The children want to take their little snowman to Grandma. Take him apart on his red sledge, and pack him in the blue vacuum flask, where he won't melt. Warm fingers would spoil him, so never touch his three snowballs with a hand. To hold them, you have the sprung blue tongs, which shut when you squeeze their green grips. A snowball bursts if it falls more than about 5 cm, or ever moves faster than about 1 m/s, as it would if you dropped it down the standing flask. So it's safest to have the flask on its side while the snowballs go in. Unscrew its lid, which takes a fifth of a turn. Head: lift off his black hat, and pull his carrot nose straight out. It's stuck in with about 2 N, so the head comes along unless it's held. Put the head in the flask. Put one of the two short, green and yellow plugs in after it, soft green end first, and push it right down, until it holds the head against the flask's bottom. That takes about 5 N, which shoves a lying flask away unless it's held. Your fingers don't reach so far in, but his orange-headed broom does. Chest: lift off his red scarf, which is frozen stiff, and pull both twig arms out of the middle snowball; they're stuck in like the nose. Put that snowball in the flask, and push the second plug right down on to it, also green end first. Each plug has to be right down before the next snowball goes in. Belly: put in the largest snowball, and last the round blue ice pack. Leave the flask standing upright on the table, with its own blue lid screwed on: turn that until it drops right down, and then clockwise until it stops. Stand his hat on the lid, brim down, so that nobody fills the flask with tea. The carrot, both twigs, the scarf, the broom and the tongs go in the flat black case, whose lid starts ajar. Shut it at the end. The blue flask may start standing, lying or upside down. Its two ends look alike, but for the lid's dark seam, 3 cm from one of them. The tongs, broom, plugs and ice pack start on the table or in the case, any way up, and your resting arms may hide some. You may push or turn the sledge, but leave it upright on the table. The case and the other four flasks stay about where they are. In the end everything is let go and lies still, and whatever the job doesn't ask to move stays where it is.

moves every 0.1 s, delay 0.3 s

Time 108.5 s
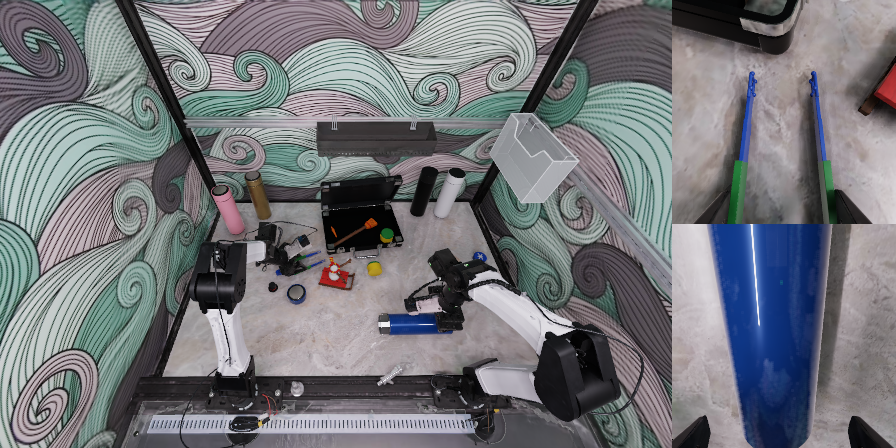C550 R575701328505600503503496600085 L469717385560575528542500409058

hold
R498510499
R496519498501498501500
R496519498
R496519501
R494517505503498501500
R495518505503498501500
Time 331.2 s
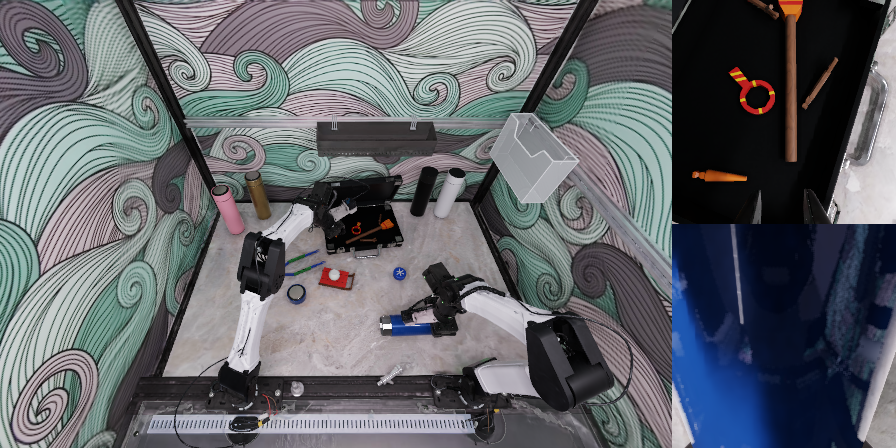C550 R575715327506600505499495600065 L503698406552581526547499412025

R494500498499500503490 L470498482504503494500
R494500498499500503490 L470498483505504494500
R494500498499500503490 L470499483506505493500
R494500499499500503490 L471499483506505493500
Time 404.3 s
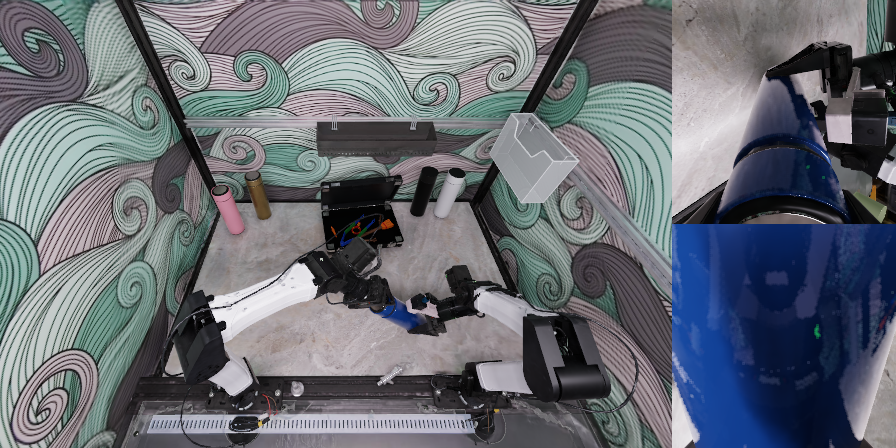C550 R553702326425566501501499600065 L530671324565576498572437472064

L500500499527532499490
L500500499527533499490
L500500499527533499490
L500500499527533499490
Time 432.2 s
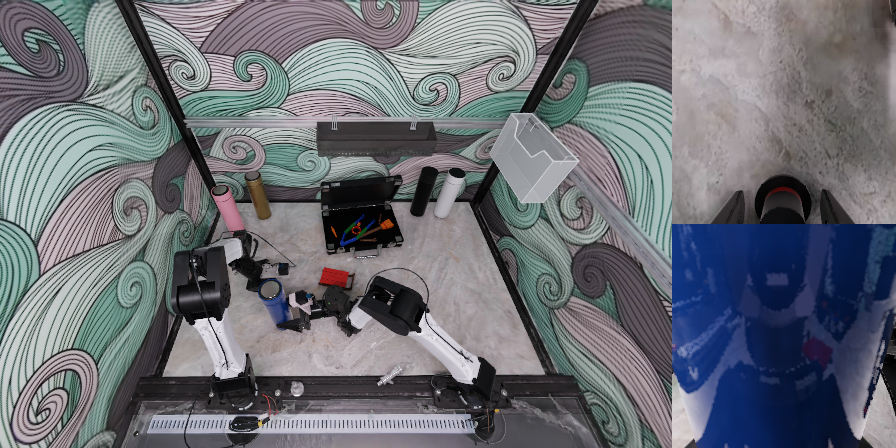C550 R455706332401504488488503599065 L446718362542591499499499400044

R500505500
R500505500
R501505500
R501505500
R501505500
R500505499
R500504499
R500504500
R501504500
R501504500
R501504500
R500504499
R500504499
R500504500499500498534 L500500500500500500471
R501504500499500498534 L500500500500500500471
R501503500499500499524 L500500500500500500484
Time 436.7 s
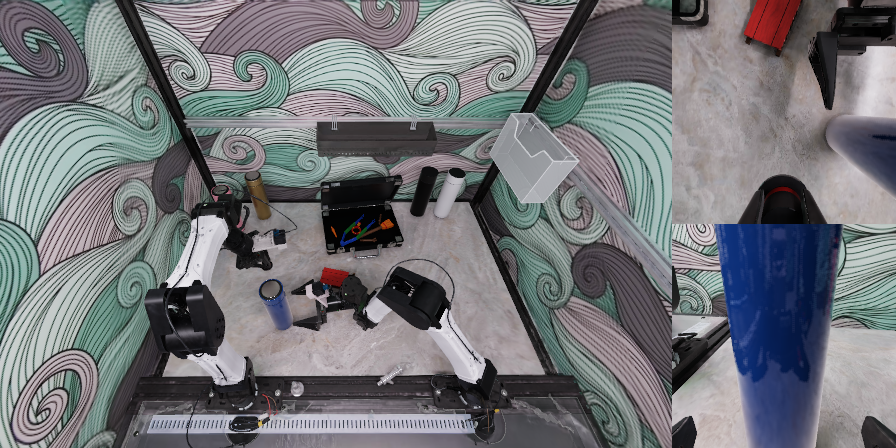C550 R468697334401506488488504599097 L451671356540591506519498402022

R500498500 L506465477500475502500
L505475473500473501500
L504483474501474500500
L501492482500479500500
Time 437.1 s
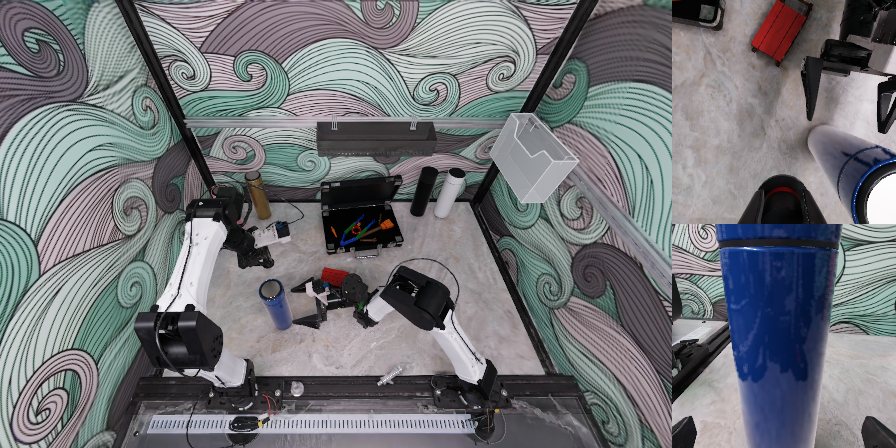C550 R468694334401505488488503599097 L455659349537592513536499407022

L499501487500481500500
L498505493500484501500
L498507494501485501500
L498502498504487501500
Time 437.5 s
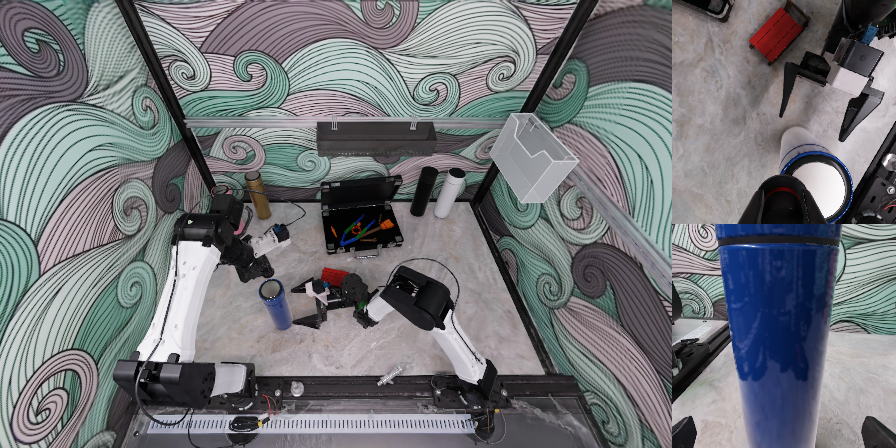C550 R468695334401505488488504599097 L457654339536591520554497416022

L498500502505489501500
L498500504505491501500
L498501506505492501500
L498501505505492501500
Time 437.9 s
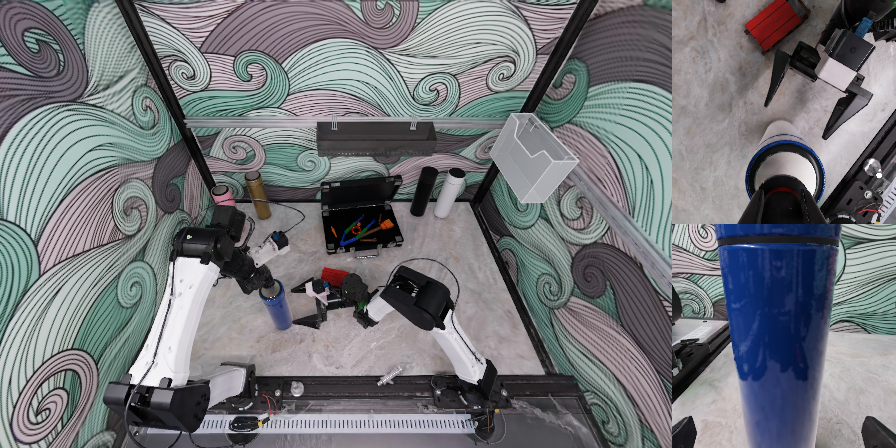C550 R468695334401505488488504599097 L458656333534592521562495422022

L498501505505492501500
L498500507505493501500
L498499510505495502500
L498499512505496502500
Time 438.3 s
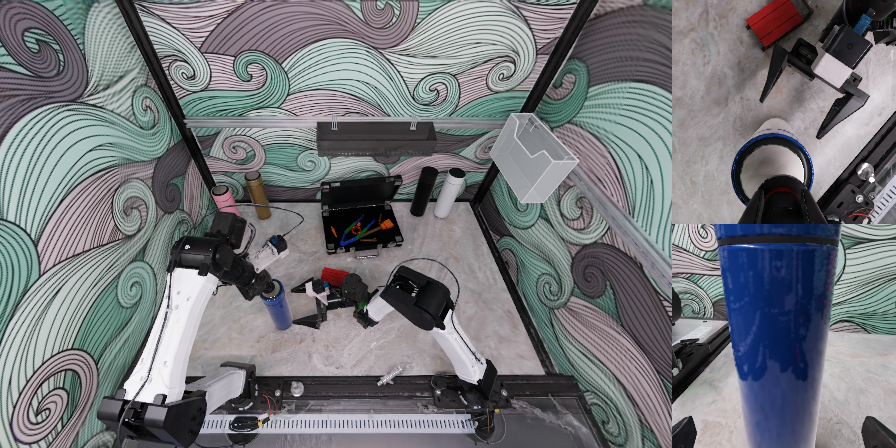C550 R468695334401505488488504599097 L458657330534591523567494426022

L497499513505497502500
L497499513505497502500
L497498513505498502500
L498498511504498502500
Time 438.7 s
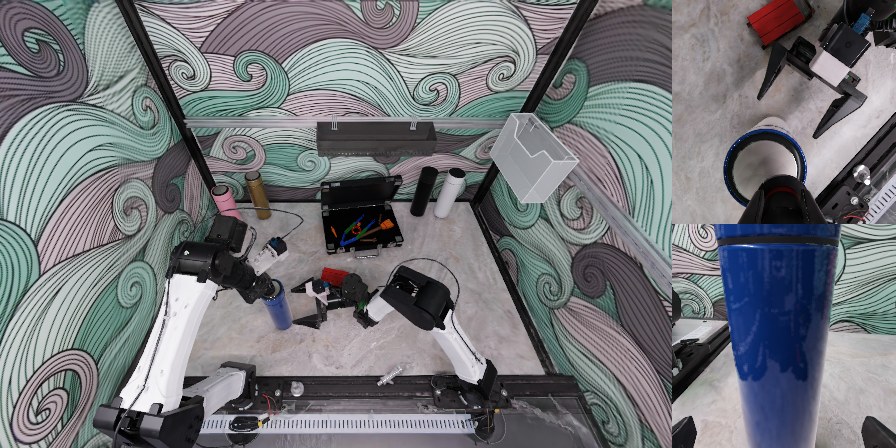C550 R468695334401505488488504599097 L458657329533591524569494428022

L498499508503499501500
L499499505
L500500503
hold
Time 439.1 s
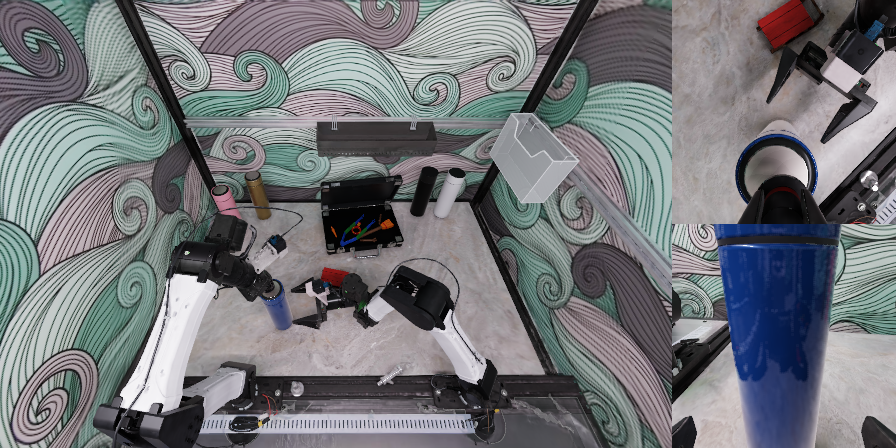C550 R468695334401505488488504599097 L457656332531591528570498429022

hold
hold
hold
hold
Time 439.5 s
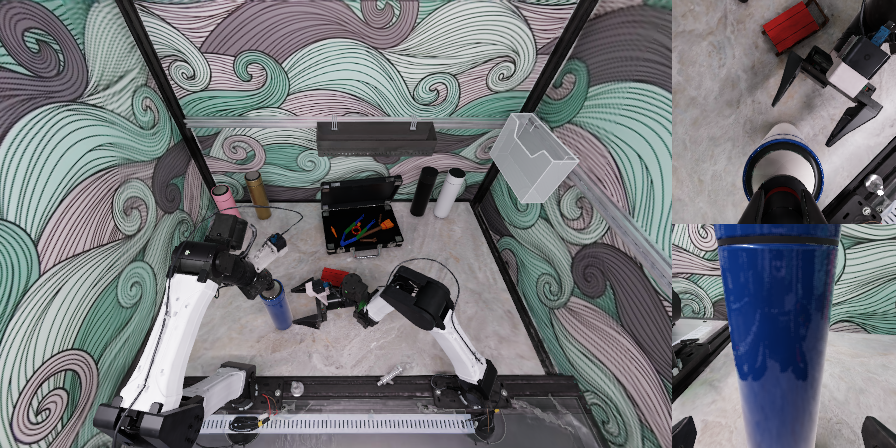C550 R468695334401505488488504599097 L457656332531591529570499429022

hold
R510489502500501500460 L501506500
R520478504500501500460 L501511501
R522474504500501500460 L501513501
R522467513501504501460 L501510501
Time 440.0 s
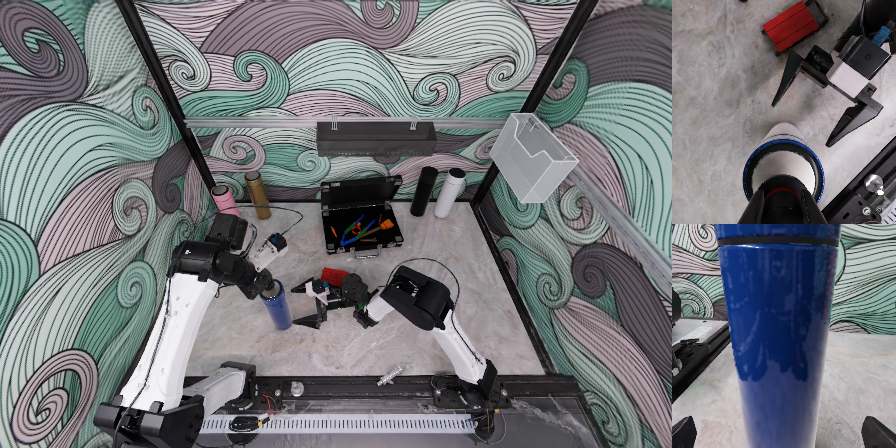C550 R468695334401506488488504599079 L457657332531591529570499429022

R521470520500507500460 L501506502
R521479522497508497470 L501504501
R521483529496511496485 L501502501
R520484532496513496500
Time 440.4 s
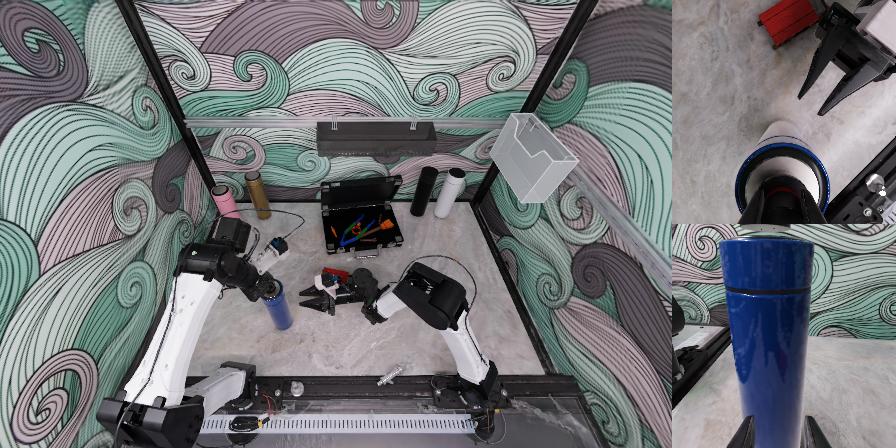C550 R476686338400504493493503600014 L457662333531591526570497429022

R519487532496514496500 L501498501
R519487535495515496500 L501498500
R520487536495516495500 L501498499
R520487535495516495500
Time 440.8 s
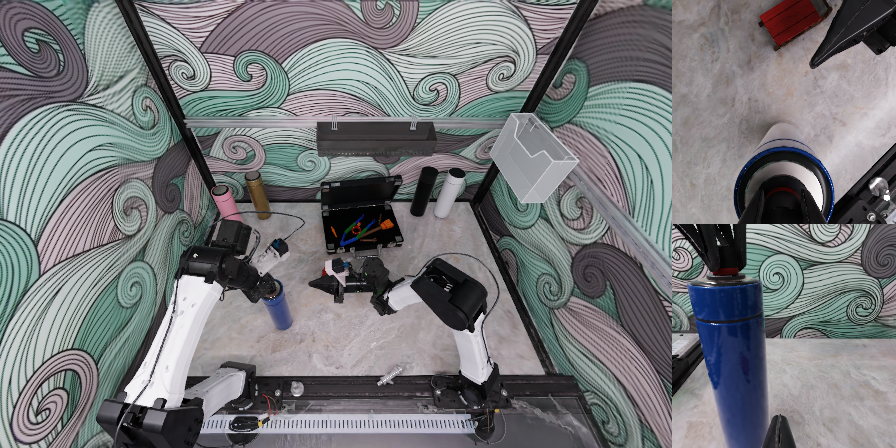C550 R483680348400506504504505600000 L457662333531591527570498429022

R520485536495516496500
R520483538496516496500
R519484537496516496500
R519480539497516497500
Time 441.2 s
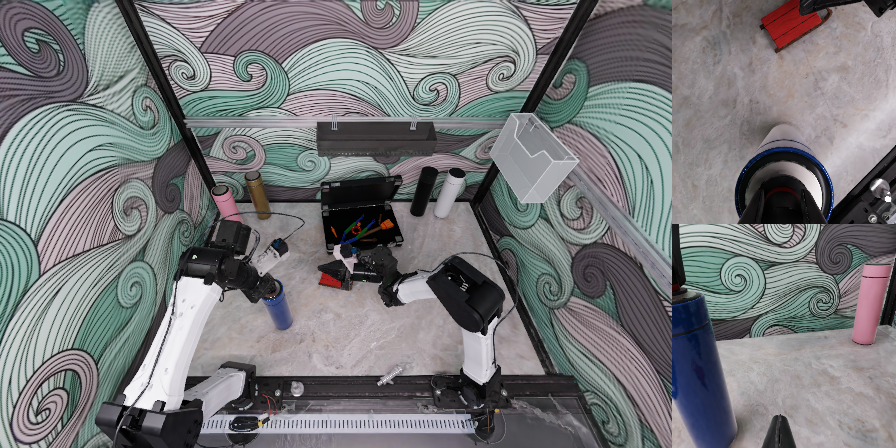C550 R489676359402509519520508598000 L458662333531591529570499429022

R519478539497517497500
R519478538498516497500
R520478539498517497500
R521479540497517497500
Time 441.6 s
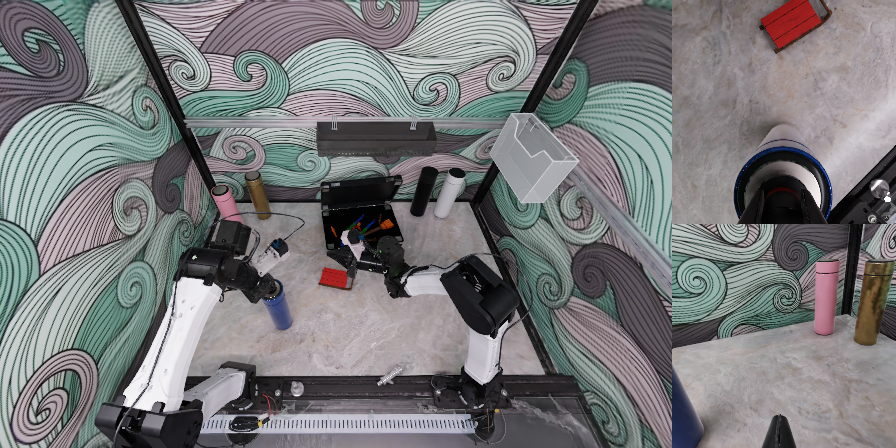C550 R496672370407513534535510593000 L458662333531591529570498429022

R521480538497516497500
R522479539498517497500
R523479539498517497500
R522479537498517497500
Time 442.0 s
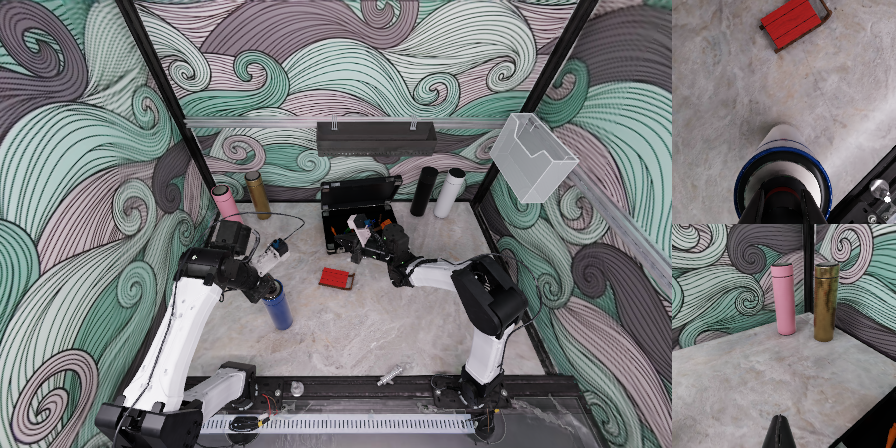C550 R502668383414517548550511586000 L458662333531591529570498429022

R523478538498517497500
R523480539498517496500
R523482537497517496500
R524485538497517496500
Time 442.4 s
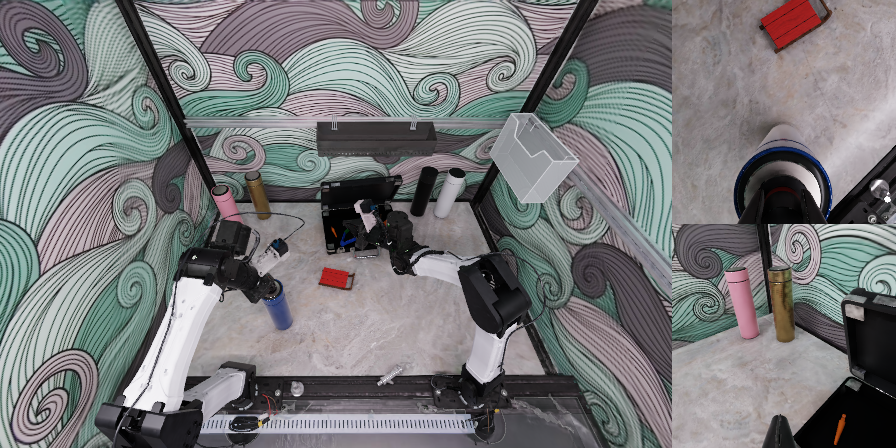C550 R509664394423520561564511576000 L458662333531591529570498429022

R524491539496518495500
R523496539495517495500
R523500541494517495500
R524501541493518495500
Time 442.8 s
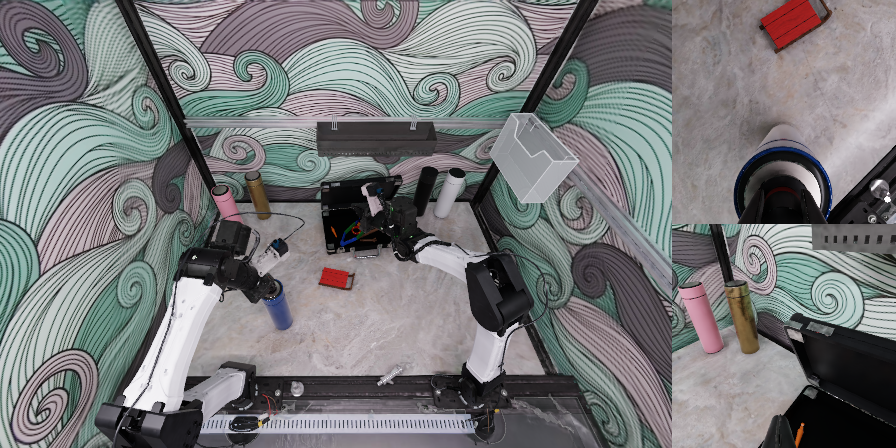C550 R516655405435521573575510565000 L458662333531591529570498429022

R524501539494517495500
R525498539494518495500
R526498539494518495500
R524498538494517495500
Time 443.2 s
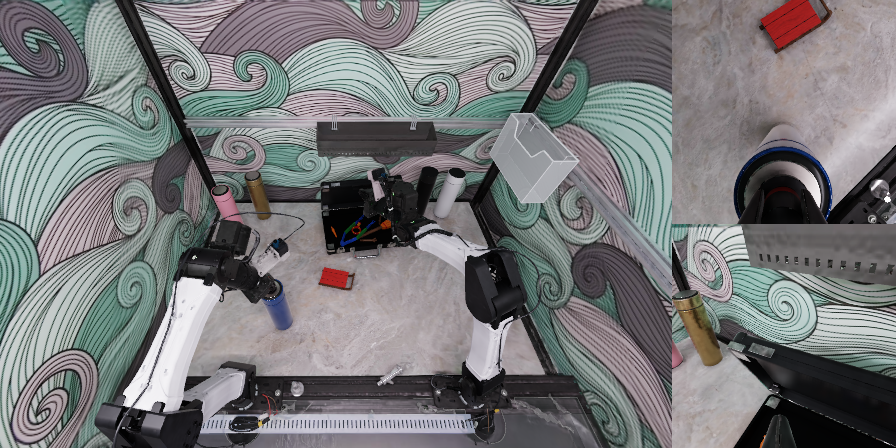C550 R522652418448525582585509552000 L458662333531591529570498429022

R525500537494518495500
R526501538493518495500
R526502536493518495500
R527509537493518495500
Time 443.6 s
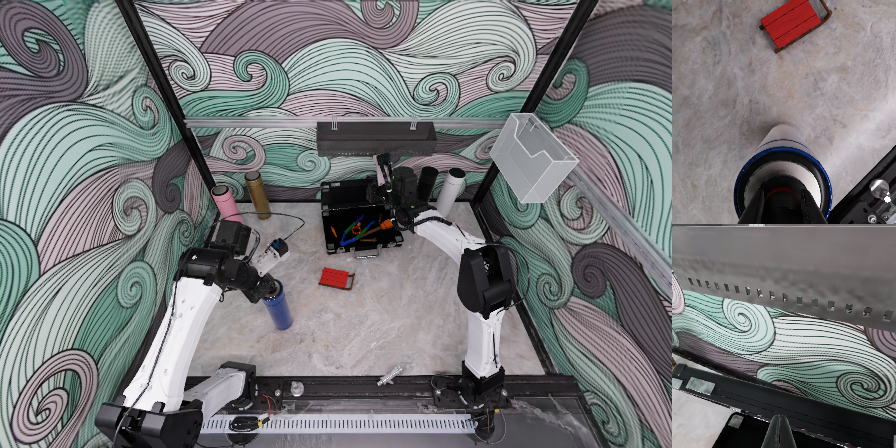C550 R529647430462528588593507537000 L458662333531591529570498429022

R528518536493519495500
R525523532493517495500
R519538521490512495500
R513548511489508495500
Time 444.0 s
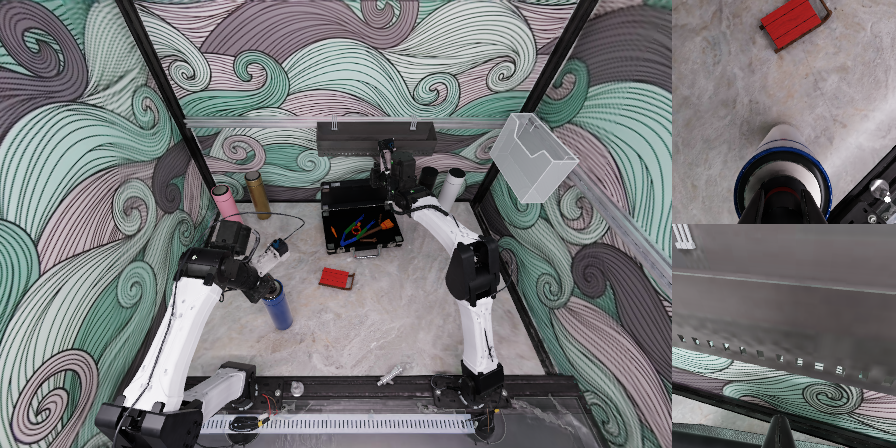C550 R536644442478529593598505521000 L458662333531591529570498429022

R509545504490506495500
R505547502490504495500
R503554500489502495500
R502549500490502496500
